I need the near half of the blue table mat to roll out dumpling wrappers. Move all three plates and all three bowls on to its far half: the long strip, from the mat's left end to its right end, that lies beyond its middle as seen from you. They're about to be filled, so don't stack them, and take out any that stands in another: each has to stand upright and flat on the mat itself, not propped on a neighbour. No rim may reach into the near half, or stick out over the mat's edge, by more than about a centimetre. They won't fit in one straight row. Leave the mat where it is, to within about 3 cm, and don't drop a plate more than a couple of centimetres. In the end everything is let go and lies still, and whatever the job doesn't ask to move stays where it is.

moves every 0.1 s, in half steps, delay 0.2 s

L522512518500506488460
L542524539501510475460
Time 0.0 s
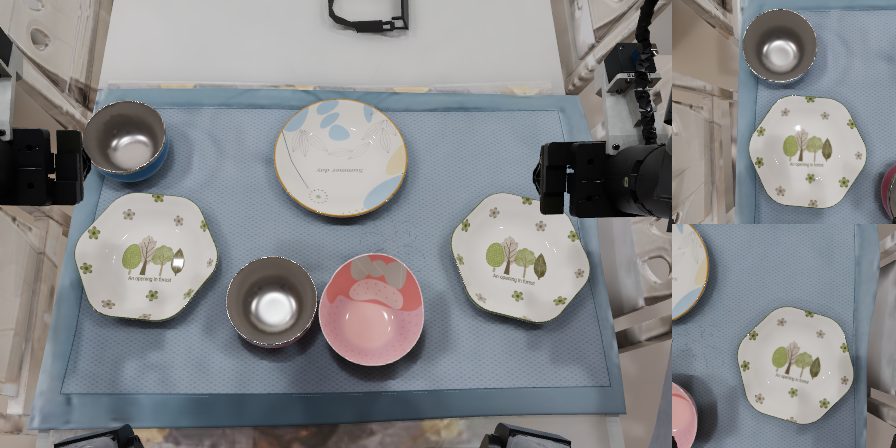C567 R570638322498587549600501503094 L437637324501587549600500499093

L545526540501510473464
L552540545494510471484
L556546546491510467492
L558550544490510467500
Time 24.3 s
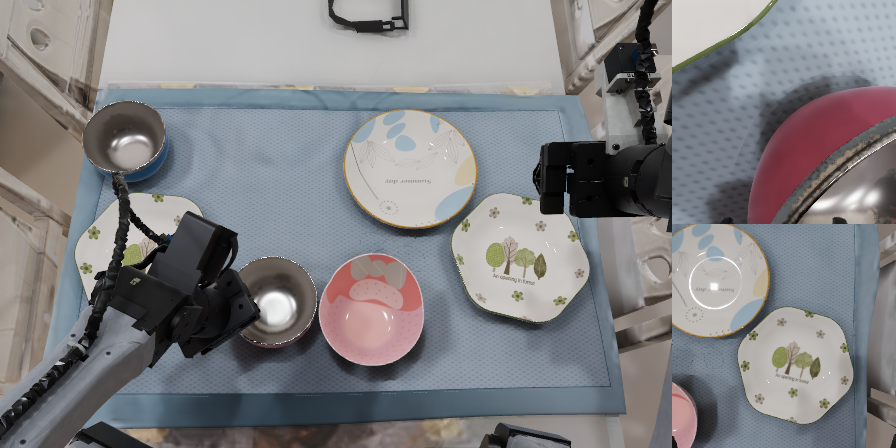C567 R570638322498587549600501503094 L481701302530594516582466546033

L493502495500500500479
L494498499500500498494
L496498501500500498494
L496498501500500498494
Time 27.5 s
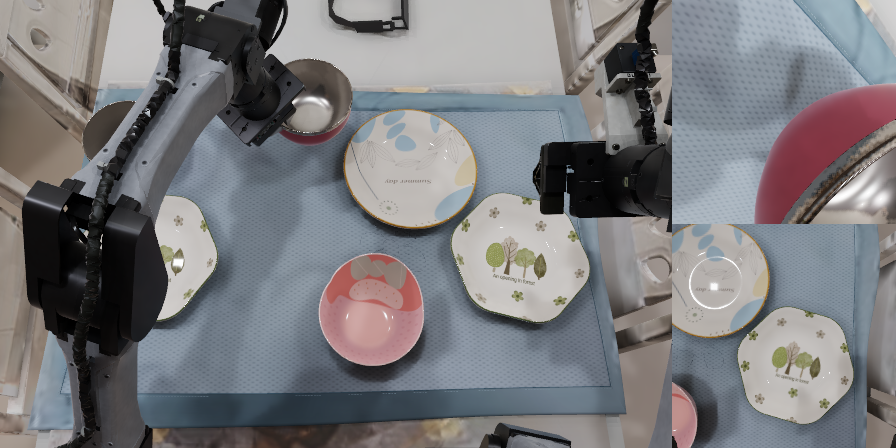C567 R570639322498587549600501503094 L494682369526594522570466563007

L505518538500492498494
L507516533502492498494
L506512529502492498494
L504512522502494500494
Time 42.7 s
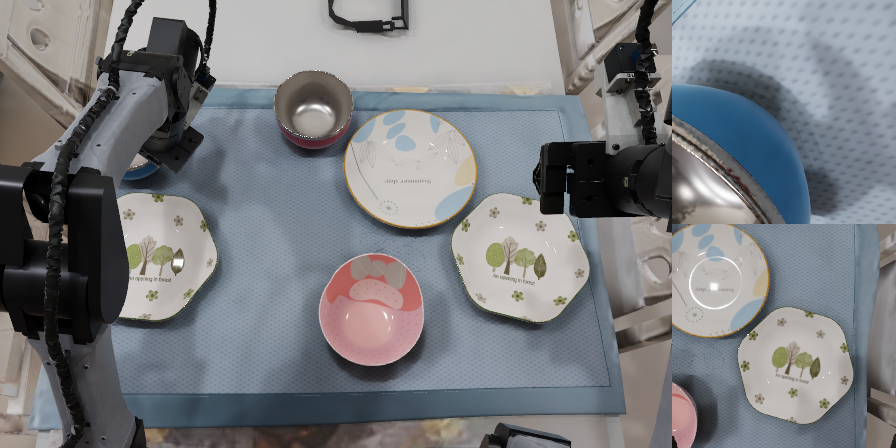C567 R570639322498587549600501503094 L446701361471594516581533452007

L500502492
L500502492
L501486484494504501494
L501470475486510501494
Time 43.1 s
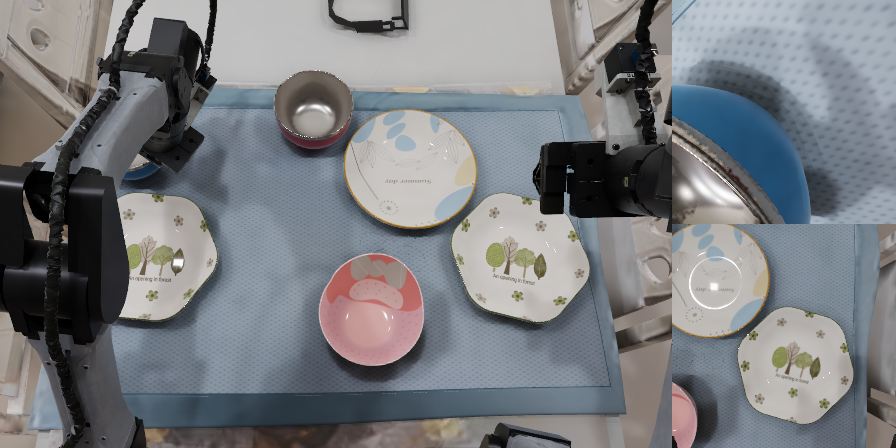C567 R570639322498587549600501503094 L446702361471594517581534452007

L518446488490520500494
L535424501496530501494
L560422523504536499494
L574430534508540498494
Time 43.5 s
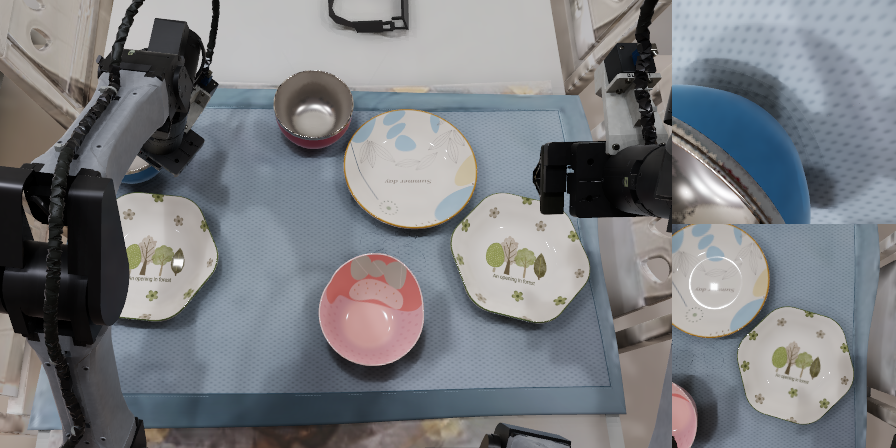C567 R570639322498587549600501503094 L447699359472595513578531446007

L581444537508542498494
L580462535504542499494
L572478533502540502494
L563492530498534502494
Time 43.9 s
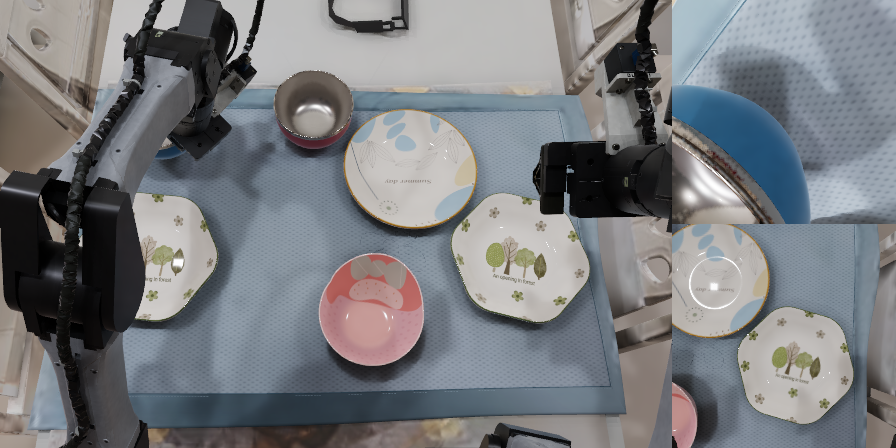C567 R570639322498587549600501503094 L460691364477594523567533433007

L547500523496528503494
L539498523498524502494
L531492520500520500494
L529490521502518500494
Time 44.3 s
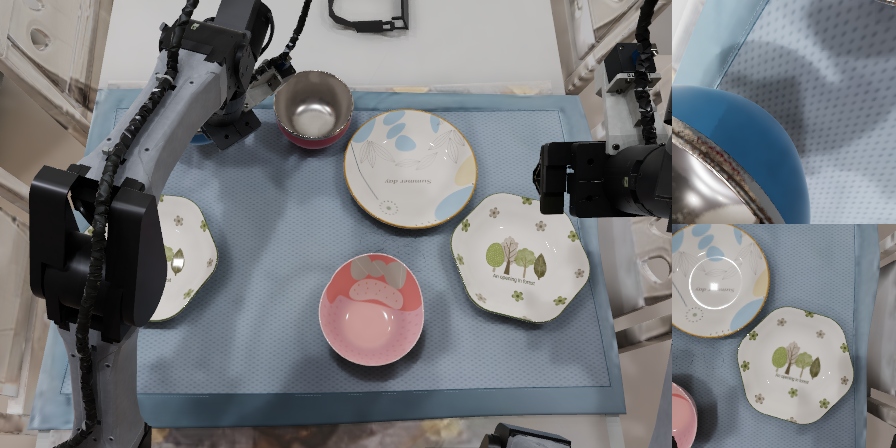C567 R570639322498587549600501503094 L469691367480595525556532424007

L525490522502516500494
L520494517500512502494
L520494517500512502494
L520494517500510502494
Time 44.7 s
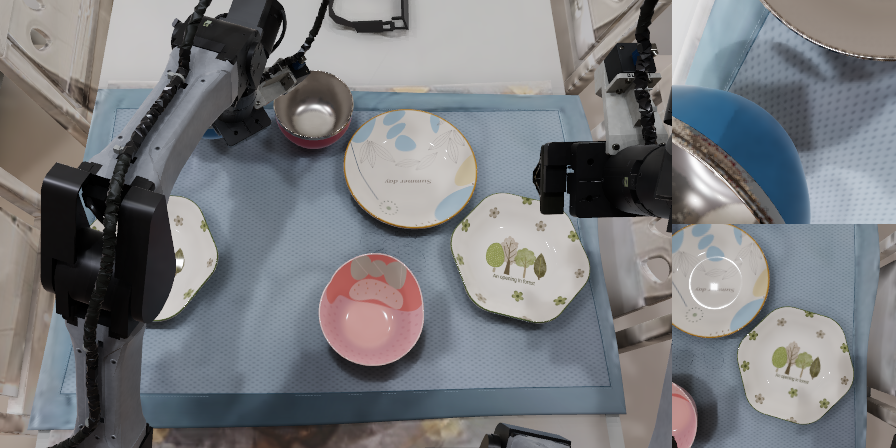C567 R570639322498587549600501503094 L473691369482595527551532420007

L520492517502510500494
L518492517502510500494
L511494514502508500494
L507494513502506500494
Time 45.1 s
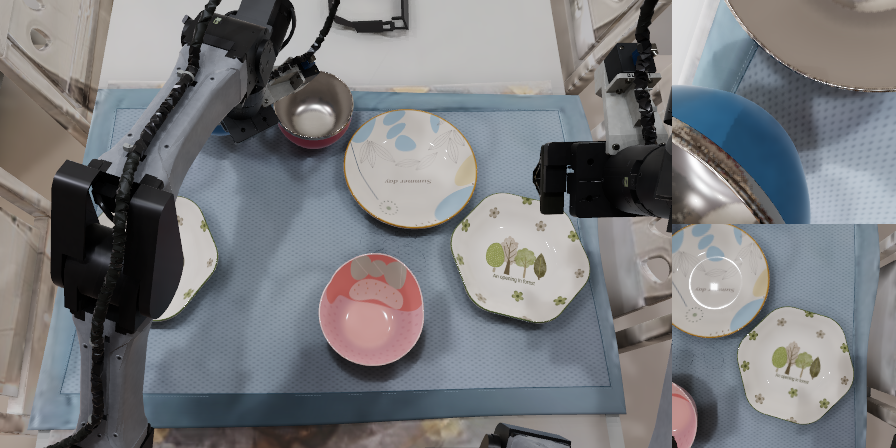C567 R570639322498587549600501503094 L475691370483595527549532419007

L504494511
L504494511
L504494511
L504494509
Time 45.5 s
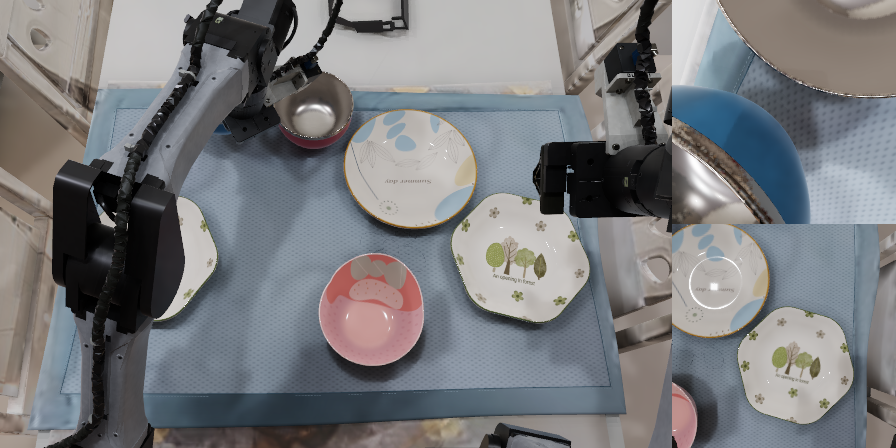C567 R570639322498587549600501503094 L476691370483595527548532418007

L503496506
hold
hold
hold
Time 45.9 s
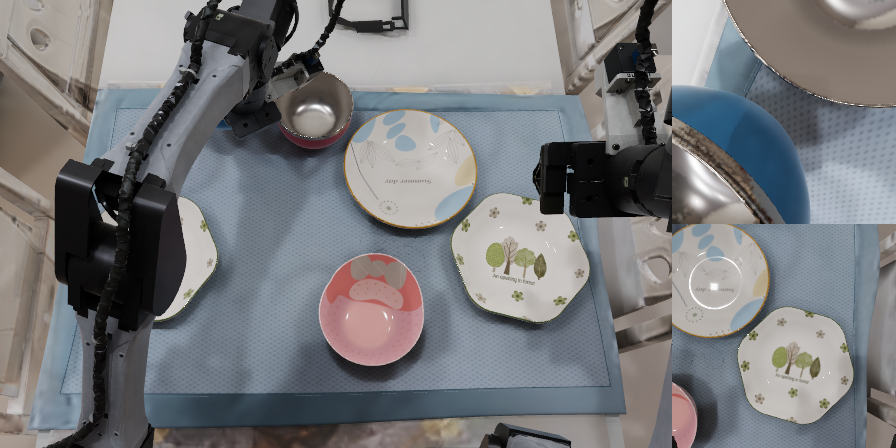C567 R570639322498587549600501503094 L476690372484594529547533418007

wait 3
L500514508506498497494
L499526516513498493494
L499528516511498496494
L498526511509498496494
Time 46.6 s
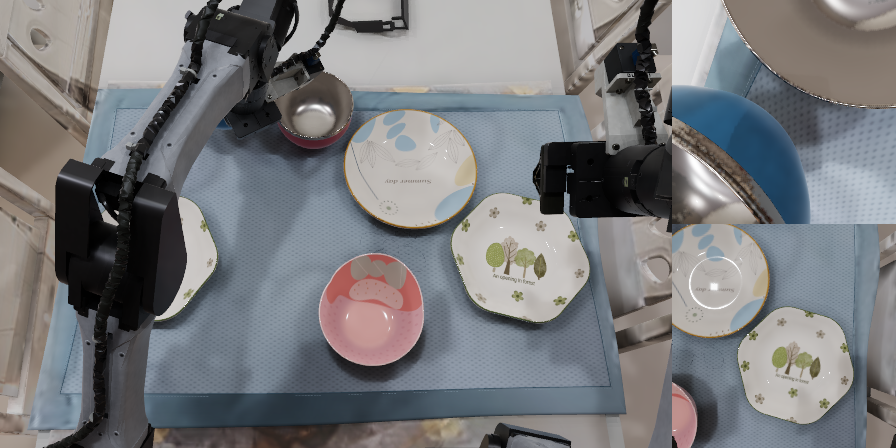C567 R570639322498587549600501503094 L476694372484594529547533418007

L501508514511498496494
L498514511509498496494
L496510503506498497494
L496508503506498497494
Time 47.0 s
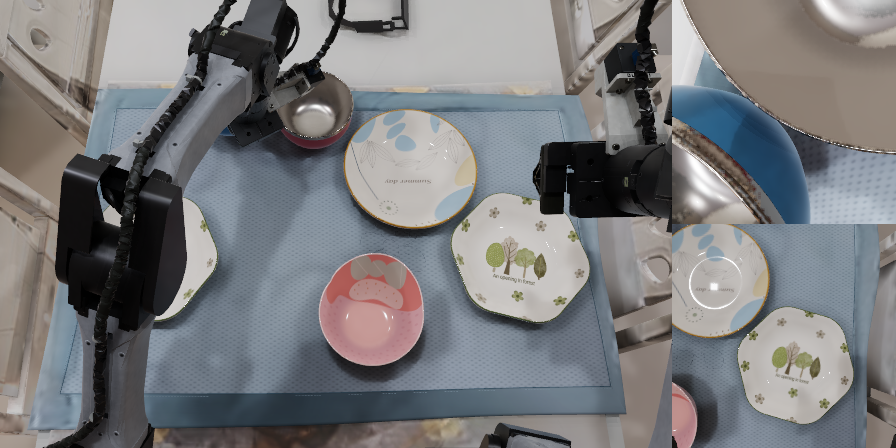C567 R570639322498587549600501503094 L477697373485594530547534418007

L496506503506498497494
L494510501
L494506499
L494506499504498499494
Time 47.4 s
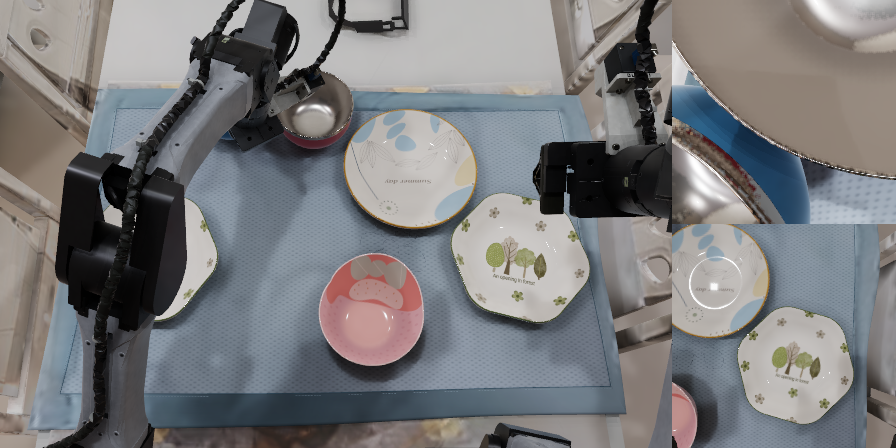C567 R570639322498587549600501503094 L477700372485594530547534418007

L494504499
L494502499
L494500499
L494496501
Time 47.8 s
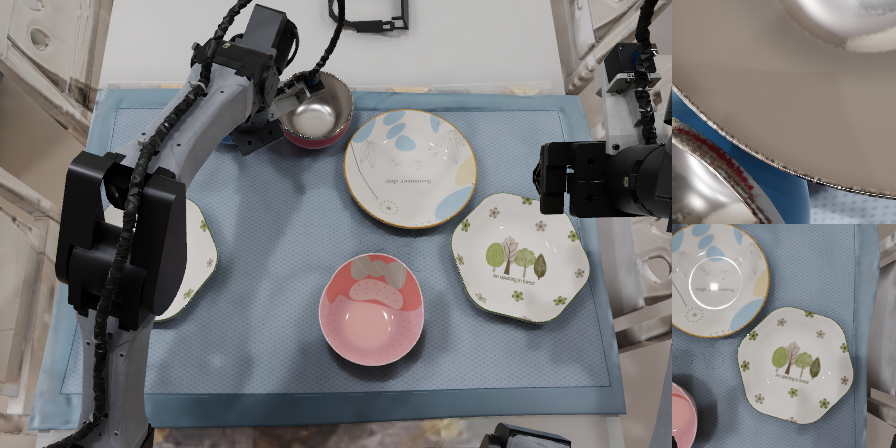C567 R570639322498587549600501503094 L477702372485594530547534418007

L494496501
L494496499
L494496499
L493496497
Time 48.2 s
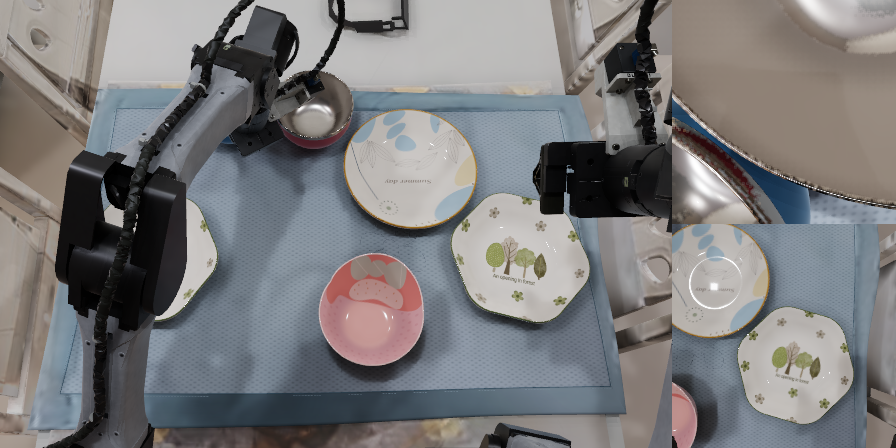C567 R570639322498587549600501503094 L477702372485594531547534419007

L496496499
L496496499
L494496499
L496496499
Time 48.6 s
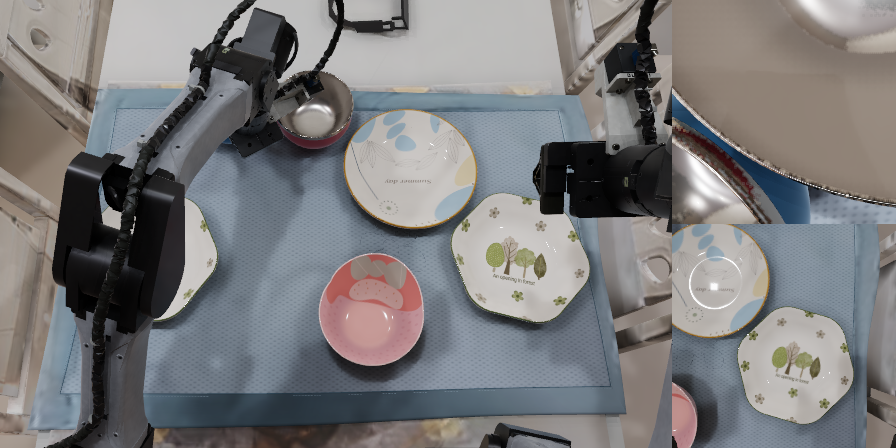C567 R570639322498587549600501503094 L477702372485594532547535419007

L496496499
L496496499
L498496498
L500496498
L500496498
L500496498
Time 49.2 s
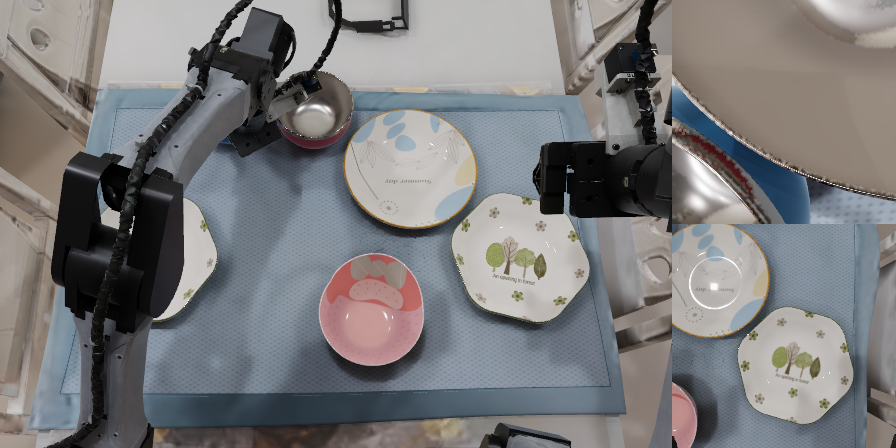C567 R570639322498587549600501503094 L476702372485594532548535419007

L500496498
L500496498
L502496498
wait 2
L503496504
L503496504
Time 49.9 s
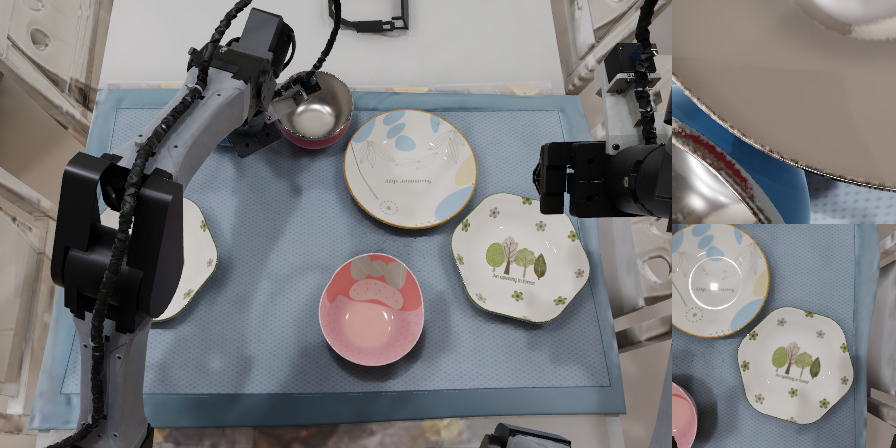C567 R570639322498587549600501503094 L476702372485594531548534419007

L503496504
R488516490499510504460 L503496504500500500540
R476530480498522511460 L503498504500500500540
R463548467497532517468 L503498504500500500527
R455548460498538521488 L503498504
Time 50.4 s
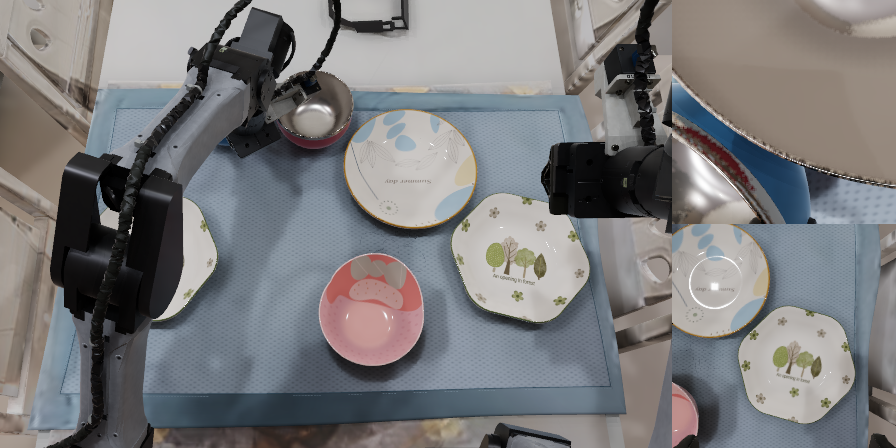C567 R569641321497588547600503501055 L476701372485594531548535419045

R470532471499534516494
R470534473500538518500
R466542474498540521500 L502506498
R469540476498534519500 L501508496
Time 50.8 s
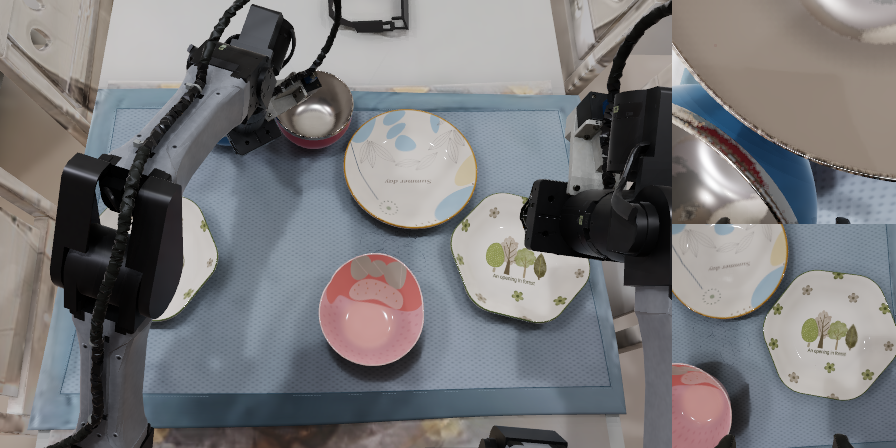C567 R562648314495589545598512486043 L476700372485593532548535420046

R468536472498538519500 L502494481494500501500
R466538472498542521500 L503480465490502502500
R471536475497534517500 L502476467490502502500
R470540473496538519500 L504448467496500499500
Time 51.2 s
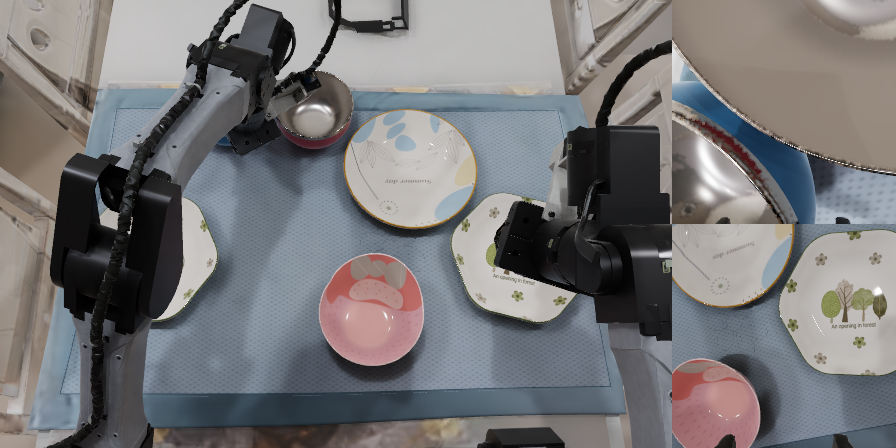C567 R554657307492591541593522470043 L475700370484594529548533419046

R468542474496540521500 L506424470503498495500
R471538475497536517500 L507428474505498493500
R473534475497536517500 L491428467507494493484
R474532481499536516500 L475436458504492491484
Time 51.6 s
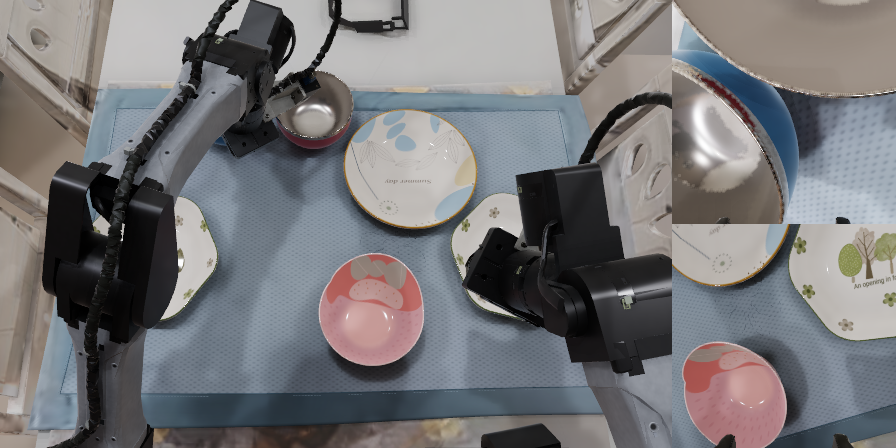C567 R548663302489592538586528458043 L475692367484594529549533419046

R471540475495538517500 L461444449500488492491
R470544473496540519500 L452450442498488492500
R468542472496540519500 L446456441496486491500
R472540473496540519500 L448466443496488491500
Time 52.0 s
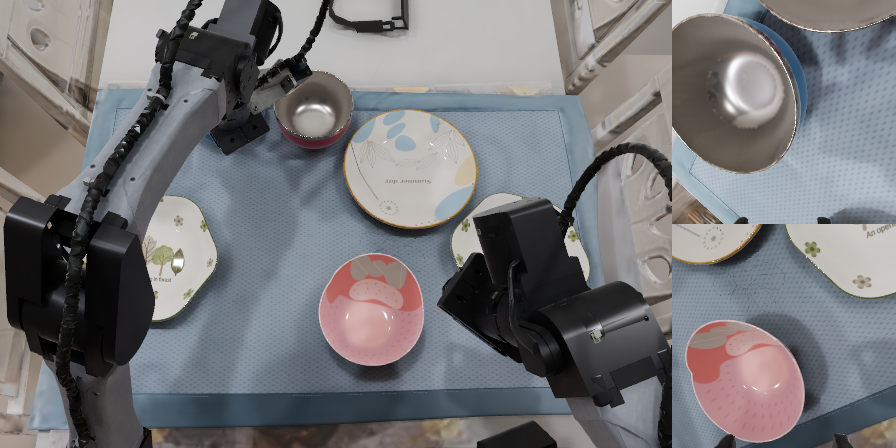C567 R542669297486592536578533446043 L472679361486593534553536423030

R470540473496542519500 L453470446496490491500
R473540477495542517500 L460476451496490493500
R475538478495538515500 L465482458496492493500
R486528489496534513500 L475492466495494495500
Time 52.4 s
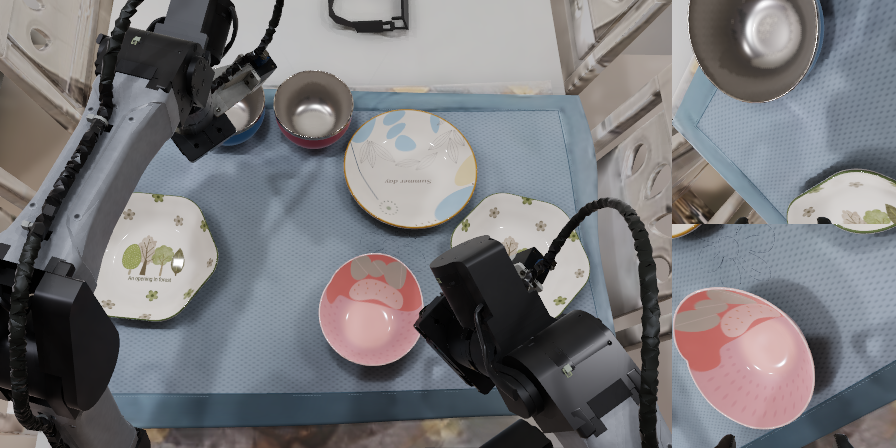C567 R536676291482592534566537435043 L463670354487593535560535428030

R490522492498530511500 L480498471495496495500
R493518493499526506500 L485502474495498495500
R494518491499520504500 L485504476495498495500
R496516493501518504500 L488504480495498495500
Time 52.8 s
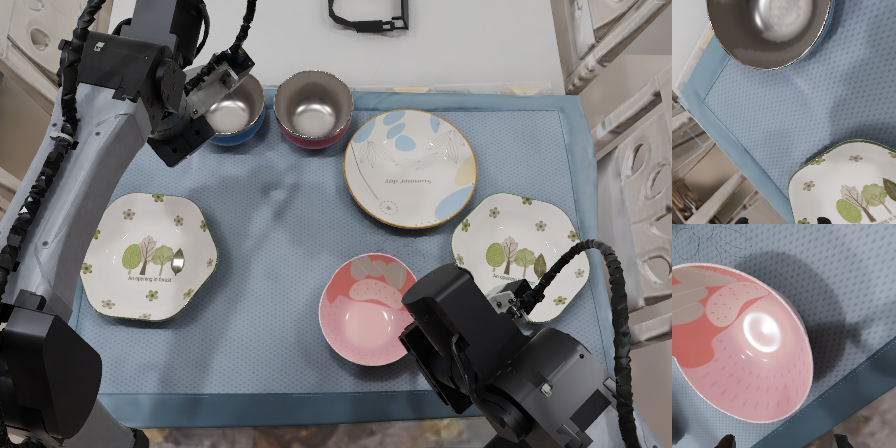C567 R532680288480592533555538426043 L459667351487593535563535430030

R499516494500516502500 L488504482
R499516494500514502500 L491504483497500496500
R501516496500514500500 L491504483
R501514496500512500500 L491504483497500496500
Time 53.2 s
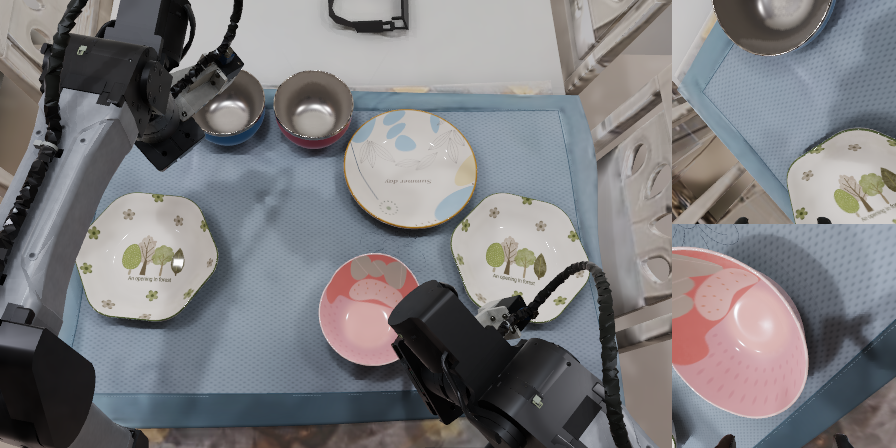C567 R530682286479592533550539423043 L457665349488593535564534432030

R504510499502510500500 L495508487
R507508503502508498500 L498512490
R509506504503506495500 L500516492493502497500
R509506504503504495500 L500516492493502497500
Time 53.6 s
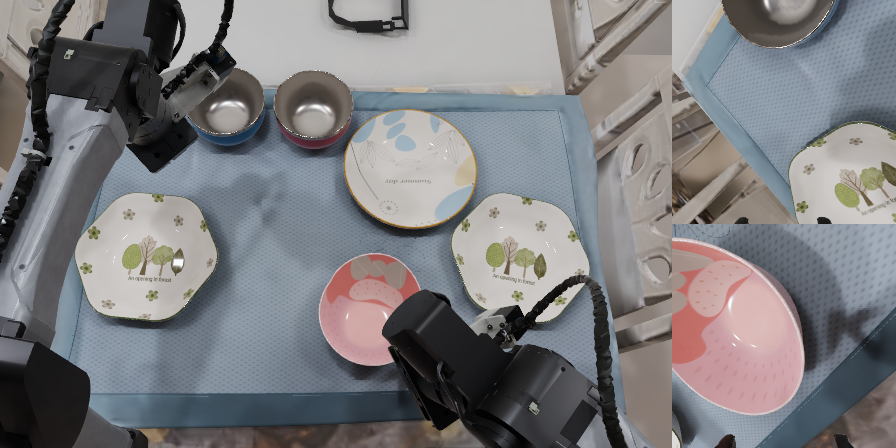C567 R529683285478592533546539420043 L456664348488593536565534433030

R509506502503504495500 L501516494
R509506502503502495500 L499514496
R509504502 L499514496
R507502503 L499512496
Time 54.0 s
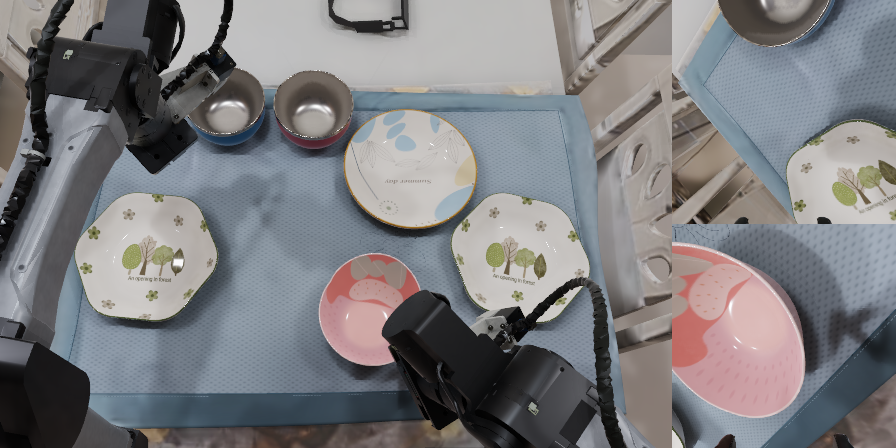C567 R530683285479592533545539420043 L456664347489593535566533432030

R504500501 L502510498
L502504500
hold
hold
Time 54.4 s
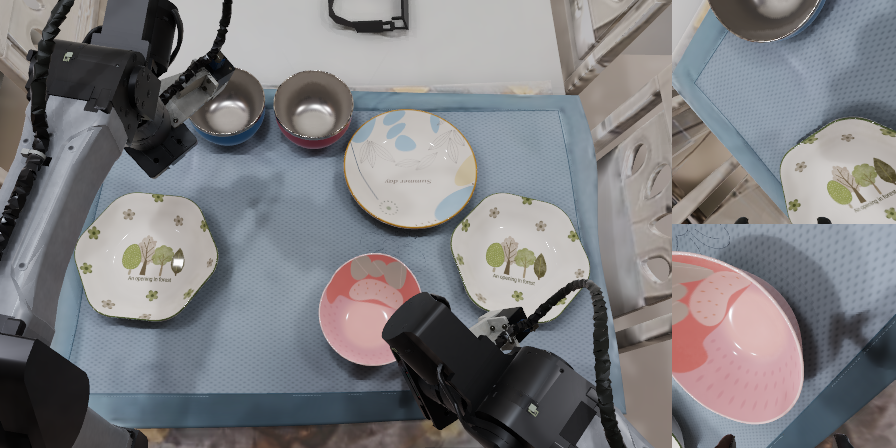C567 R530683286480592535545540420043 L456665346490594533566531431030

hold
R490516510503500504500
R480532522505500507500
R480540524503500506500
R480536522
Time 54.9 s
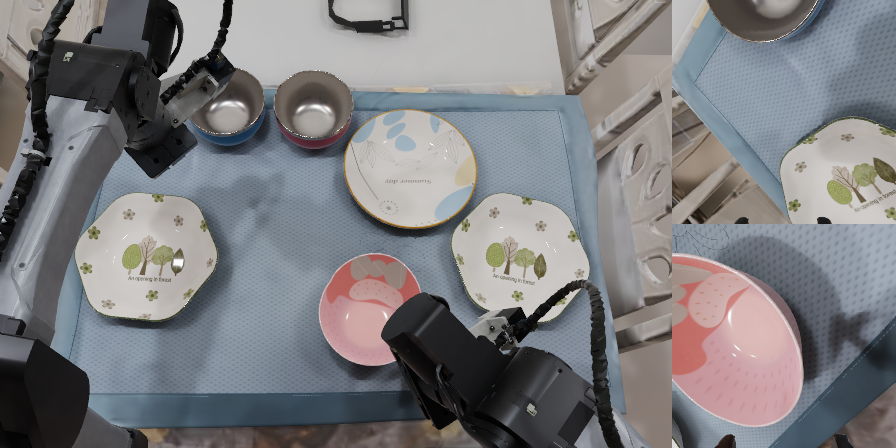C567 R530687286480592535545540420043 L456665346490594533565531431030

R482528522
R483528518503498504500
R483522516
R482520514
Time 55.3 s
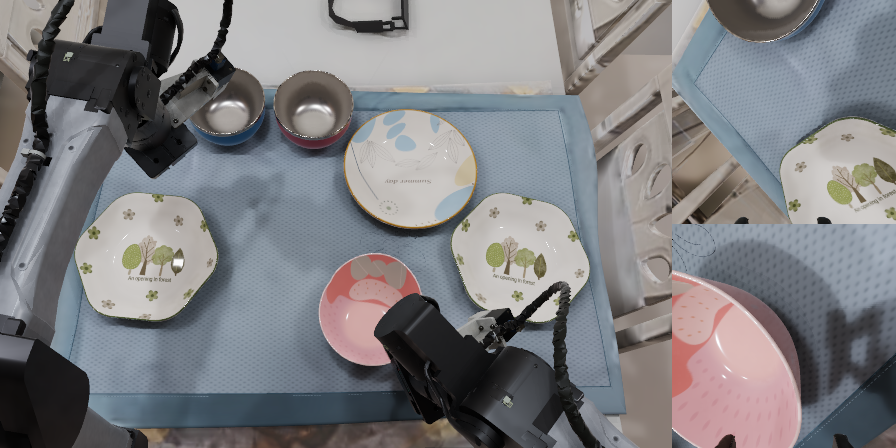C567 R529693288481591535544540420043 L456665346490594533565531431030

R484518513
R486518513
R488516513500496502500
R490516512
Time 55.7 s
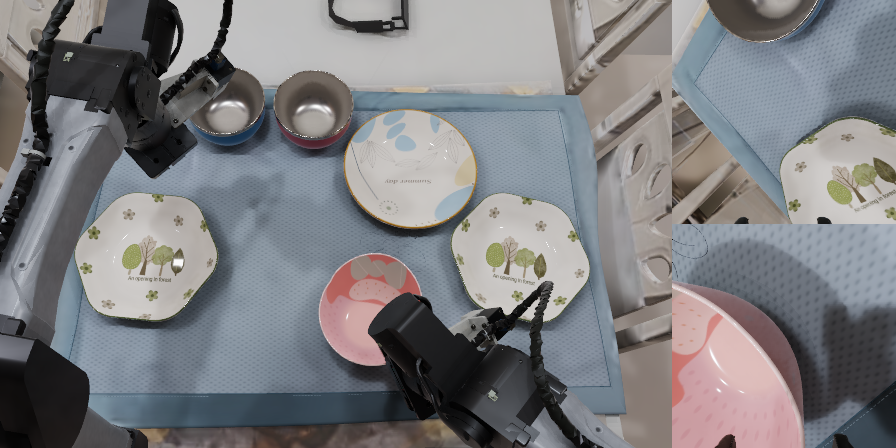C567 R528697290481591536544541420043 L456665346490594533565531431030

R490514510
R491514506
R491512506498496502500
R491512506
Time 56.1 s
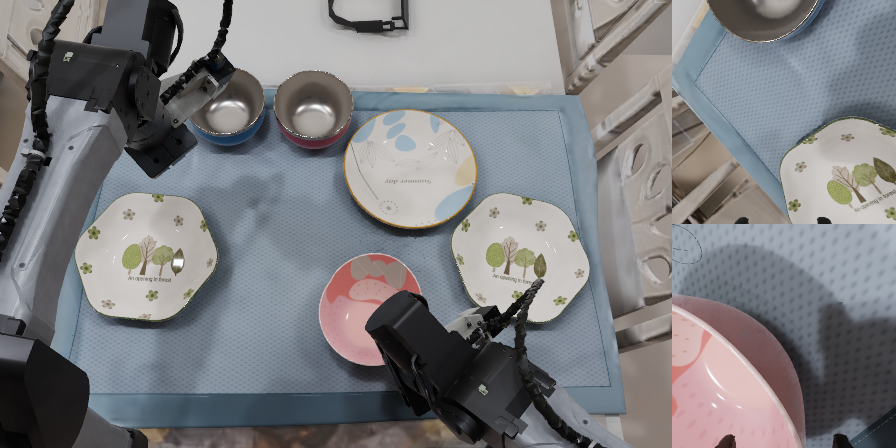C567 R528699291481591536544540420043 L456665346490594533565531431030

R493512504496498501500
R494512501
R494506499
R494504499
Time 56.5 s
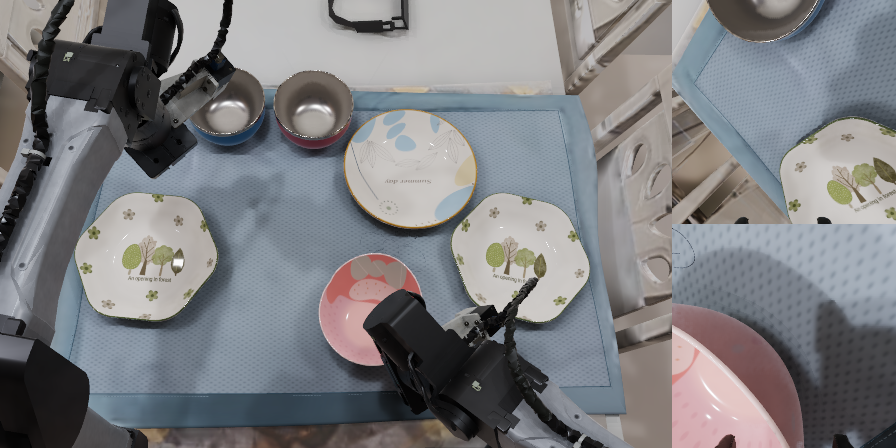C567 R528701291483592535545539420043 L456665346490594533565531431030

R494500499
R494500499
R494500499
R494500499
hold
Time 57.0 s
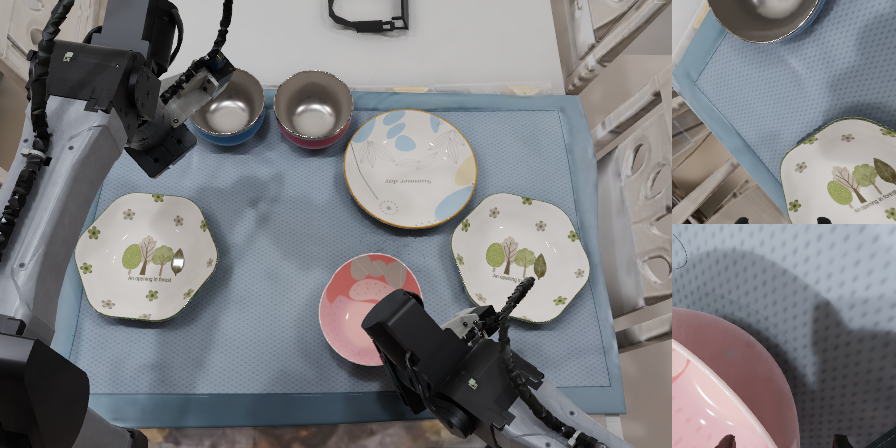C567 R528702291482592534545539419043 L456665347490594533565532431030

hold
hold
hold
hold
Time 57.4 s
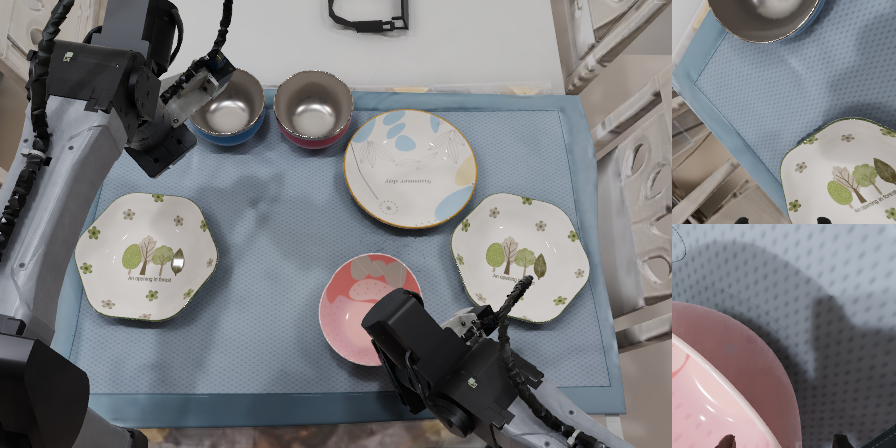C567 R527702291481592533545538420043 L456665347490594533565532431030

R504502497500500500478
R505504495500500500478
R505504495500500500468
R503500495500500500479
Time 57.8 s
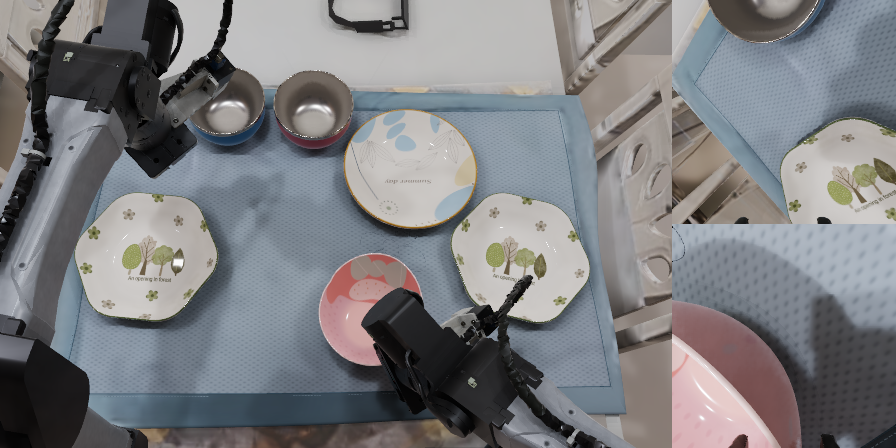C567 R527702291481592533545538419022 L456665347490594533565532431030

R502498498500500500494
R508506490
R507506493
R507506493
